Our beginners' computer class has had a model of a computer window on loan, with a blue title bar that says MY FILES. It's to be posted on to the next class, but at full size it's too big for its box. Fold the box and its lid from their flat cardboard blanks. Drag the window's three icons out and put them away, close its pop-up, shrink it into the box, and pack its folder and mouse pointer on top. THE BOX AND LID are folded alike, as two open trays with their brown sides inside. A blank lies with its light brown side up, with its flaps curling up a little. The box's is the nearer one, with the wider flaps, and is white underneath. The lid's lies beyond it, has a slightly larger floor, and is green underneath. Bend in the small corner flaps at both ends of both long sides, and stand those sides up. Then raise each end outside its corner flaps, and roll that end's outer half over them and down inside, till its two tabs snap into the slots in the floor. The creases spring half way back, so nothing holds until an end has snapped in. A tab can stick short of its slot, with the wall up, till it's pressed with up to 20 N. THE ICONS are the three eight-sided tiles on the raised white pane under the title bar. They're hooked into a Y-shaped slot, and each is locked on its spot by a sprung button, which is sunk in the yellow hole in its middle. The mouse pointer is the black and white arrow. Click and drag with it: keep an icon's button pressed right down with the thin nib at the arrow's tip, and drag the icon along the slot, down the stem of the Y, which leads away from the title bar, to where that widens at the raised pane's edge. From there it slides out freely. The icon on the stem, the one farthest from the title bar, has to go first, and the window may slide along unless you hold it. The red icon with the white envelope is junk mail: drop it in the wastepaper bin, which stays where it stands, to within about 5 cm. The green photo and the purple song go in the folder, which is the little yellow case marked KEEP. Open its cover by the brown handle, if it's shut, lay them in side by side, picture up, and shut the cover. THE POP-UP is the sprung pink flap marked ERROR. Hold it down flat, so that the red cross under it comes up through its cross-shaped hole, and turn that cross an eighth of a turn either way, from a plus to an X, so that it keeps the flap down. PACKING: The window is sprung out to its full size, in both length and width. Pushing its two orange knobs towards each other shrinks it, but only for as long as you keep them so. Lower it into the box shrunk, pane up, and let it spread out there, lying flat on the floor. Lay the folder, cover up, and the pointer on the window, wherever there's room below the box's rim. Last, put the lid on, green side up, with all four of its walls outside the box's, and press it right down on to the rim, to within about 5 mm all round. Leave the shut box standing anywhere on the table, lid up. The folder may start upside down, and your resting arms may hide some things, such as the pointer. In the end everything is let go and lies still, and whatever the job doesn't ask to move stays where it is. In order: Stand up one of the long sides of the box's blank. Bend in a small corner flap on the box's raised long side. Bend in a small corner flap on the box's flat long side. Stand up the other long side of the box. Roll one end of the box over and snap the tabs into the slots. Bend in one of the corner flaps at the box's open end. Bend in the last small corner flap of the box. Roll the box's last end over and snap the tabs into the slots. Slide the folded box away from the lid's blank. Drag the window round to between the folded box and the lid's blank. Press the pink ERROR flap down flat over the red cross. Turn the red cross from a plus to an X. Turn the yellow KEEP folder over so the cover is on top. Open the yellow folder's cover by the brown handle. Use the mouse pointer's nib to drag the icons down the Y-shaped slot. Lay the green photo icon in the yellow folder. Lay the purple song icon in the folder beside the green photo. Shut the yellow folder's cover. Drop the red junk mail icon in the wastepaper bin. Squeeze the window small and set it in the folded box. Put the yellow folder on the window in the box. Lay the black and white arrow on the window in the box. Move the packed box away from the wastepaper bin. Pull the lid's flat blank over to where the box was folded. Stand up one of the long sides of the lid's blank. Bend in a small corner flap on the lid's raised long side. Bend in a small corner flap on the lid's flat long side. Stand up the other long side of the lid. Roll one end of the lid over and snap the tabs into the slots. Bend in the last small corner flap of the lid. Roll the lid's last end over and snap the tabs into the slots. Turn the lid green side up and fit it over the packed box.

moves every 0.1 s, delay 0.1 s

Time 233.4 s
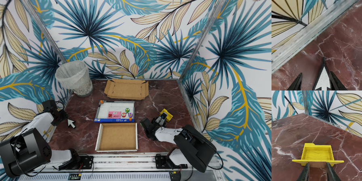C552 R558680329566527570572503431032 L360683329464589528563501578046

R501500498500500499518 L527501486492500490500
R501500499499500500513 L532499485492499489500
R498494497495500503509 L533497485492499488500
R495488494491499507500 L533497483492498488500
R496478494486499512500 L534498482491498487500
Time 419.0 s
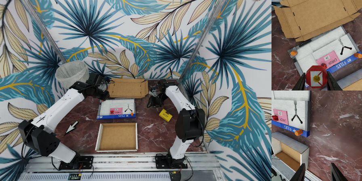C552 R529666342454589495588546514044 L448645357520585548591501459035

L440459500516481497500
L439458502518480498500
L439457502519480498500
L438455501519480498500
L438454501520481498500
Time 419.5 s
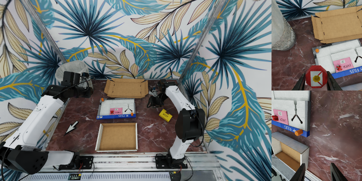C552 R529666342454589495588546514044 L422630357507575566599504484035

L439454501520481498500
L440453501520481498500
L442452501521482498500
L449453505520485498500
L457453509520488499500
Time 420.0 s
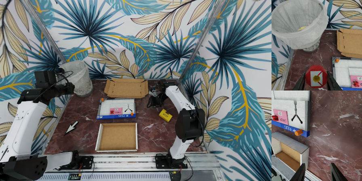C552 R529666342454589495588546514044 L395618356487563577599504514035

L469455511519491499500
L480467524515496499500
L487480537511499499500
L490489547508501499500
L494490536507501500500
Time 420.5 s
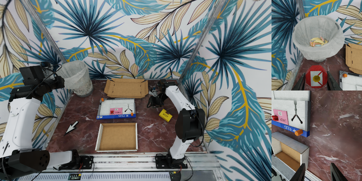C552 R529666342454589495588546514044 L383610363478554581597502525035

L494486535508500500500
L494482536509500500500
L491481545510500501500
L493486535508500501500
L493489535507500500500
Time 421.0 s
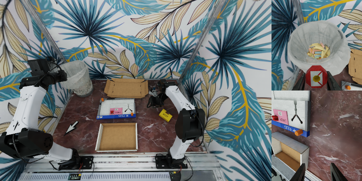C552 R529666342454589495588546514044 L379612378478554581597501525035

L492487536507500500500
L491485541508500501500
L493490533506500500500
L495492528505500500500
L496489524505500500500
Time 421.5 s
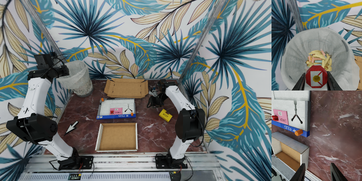C552 R529666342454589495588546514044 L376613392478553582597501525035

L496488522505500500500
L497492519504500500500
L498495515503500500500
L499496513
L500495511
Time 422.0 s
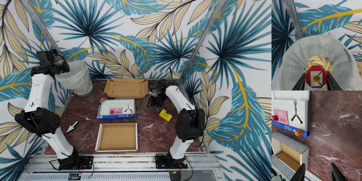C552 R529666342454589495588546514044 L374613400478551583597501525035

L500494511503501499500
L500494511503501499500
L500494511503501499500
L500495508
L501495505
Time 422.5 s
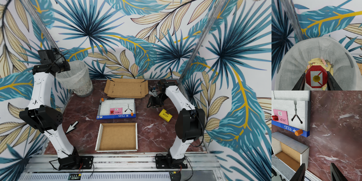C552 R529666342454589495588546514044 L373613403478551583597501525035

L502494503
L502493503503500500500
L502493503504500500500
L501493503504500500500
L502493504504501500500
L502493504504501500500
L502493504504500500500
L501493504504500500500
L502493503504500500500
L502493504504501500500
L502493504504501500500
L502493504504501500500
L502493504504500500514
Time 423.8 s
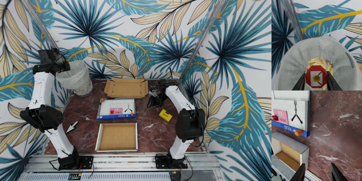C552 R529666342454589495588546514044 L373613404478551583597501525035

L502493503504500500506
L501494503503500500500
L502494503
L502494502
L502494503
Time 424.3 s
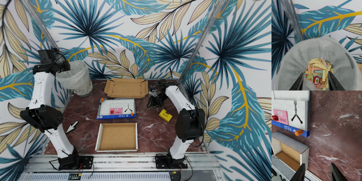C552 R529666342454589495588546514044 L373613404478551583597501525041

L502494503
L502494502503500499519
L502494503503500499519
L502494503503500500511
L502494502
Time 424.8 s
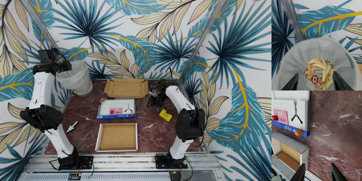C552 R529666342454589495588546514044 L373613404478551583597501525059

L502494503
L502494503
L502494503
L502494503
L502494503
L502494502
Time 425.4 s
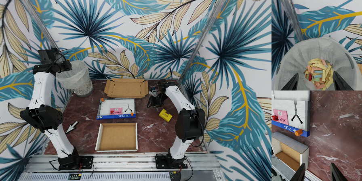C552 R529666342454589495588546514044 L373613404478550583597501525060

L502496502
L502497501
L502497501
L502498500
L502498500
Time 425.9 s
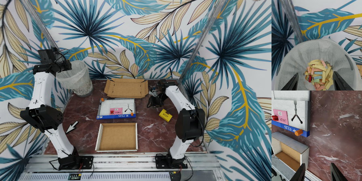C552 R529666342454589495588546514044 L373612404478549584597501525060

L502498500
L502498500
L502498500
L502498500
L502498500
L501497500
L500496499
L500496499
L500496499
L505494476
L511491453
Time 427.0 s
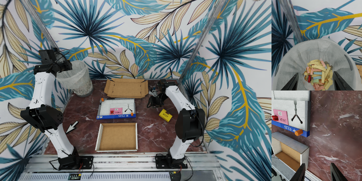C552 R529666342454589495588546514044 L373613405478550584597500525060

L515485432
L516465428507500501500
L516460430509500502500
L515470432506500501500
L514483433
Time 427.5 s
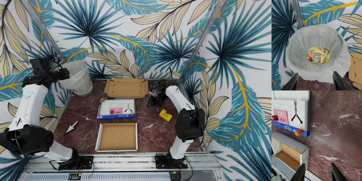C552 R529666342454589495588546514044 L380610378478550584597500525060

L513491433
L525513450490503499500
L538532468481507498500
L548552487472509497500
L550566493466510497500
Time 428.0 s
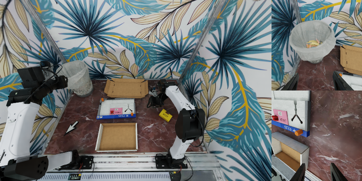C552 R529666342454589495588546514044 L392607359484552584598501519060

R484501498500502493500 L547565493465508498500
R468502496500503487500 L545560490466507498500
R454503495501504481500 L545555488467507499500
R450501497503506478500 L545554487467507499500
R454500503504509476500 L535557496470504500500
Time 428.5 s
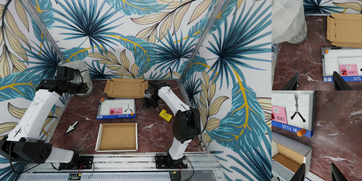C552 R518667339465593493592535515044 L415631360498581558600501502060

R457500506505511475500 L526559505474500500500
R459501504504512474500 L515561516479496500495
R461502500503512473500 L510560524483493500495
R479512499503510479500 L509557530485492500492
R498522499502508485500 L510554535488492500492
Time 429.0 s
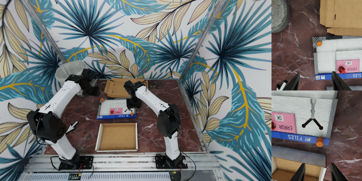C552 R494669339490600498599510511044 L425656366499595532600501501054

R513530499501507490500 L506547526486494499492
R513533505502505494500 L502541513482496499495
R507523508504503497500 L499536503478498499500
R502510510505502499500 L497535495475499499500
R500501510505502500500 L495527486478499500500
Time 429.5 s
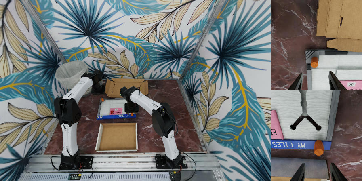C552 R495680336501600496600500507044 L429674380499598518600500505045

R502499508504501499500 L492518479482499500500
R504499506503501498500 L492508476486499501500
R505499505502501498500 L494501482490499500500
R505499505502501498500 L494501486492500500500
R504499504502501498500 L494503487493500500500
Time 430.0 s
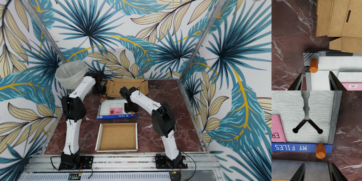C552 R494680337499600498600501506044 L429679380499600508600501506045

R505499504502501498500 L494505486492500501500
R504499504502501498500 L494505487492500501500
R504499504502501498500 L494505487492499501500
R504499504502501498500 L494505487493500501500
R504499504 L494505488493500501500
R504499504 L494506488493499501500
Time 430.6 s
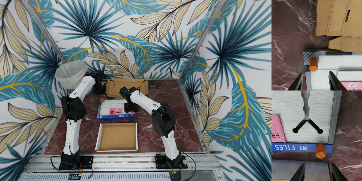C552 R494680337500600498600501506044 L429678379499600508600500506045

R504499504 L494506487493499501500
R503499503 L494506487493500501500
R502499503 L494506487493500501500
R501499502 L494505488493500501500
R501499502 L494505488493499501500
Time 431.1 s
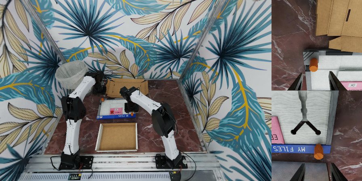C552 R495680338501600499600499505044 L429679379499600507600501506045

R501499502 L494505488493499501500
R501499502 L494505488493500501500
L494504488493500501500
L494505488493500501500
L494504488493500501500
L494504488493500501500
L494504488493499501500
L494504488493499501500
L494504488493500501500
L494505488493500501500
L494504488493499501500
L494504488493500501500
L494504488493500501500
L494504488493500501500
L494504488493499501500
L494505488493499501500
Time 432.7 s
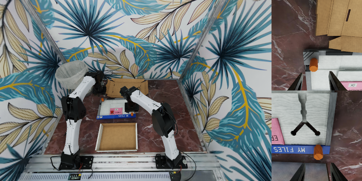C552 R495680339501600500600499505044 L429679379499600507600501506045

L495504490494500501500
L495504491494500500500
L495504491495500500500
L495504491495500500500
L495505491495500501500
